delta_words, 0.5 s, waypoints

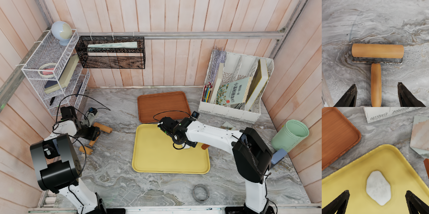R 133 779 468, 33 76 57, 83 5 -55, 84. L -343 810 493, 17 87 47, 94 1 -34, 61. Camera 880, 0 78 63, 100 0 0

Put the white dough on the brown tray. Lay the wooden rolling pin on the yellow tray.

R left 2 down 28 near 6 tipnear 2 cw 1 tipright 2 close 1 L right 1 near 2 tipaway 0 close 1
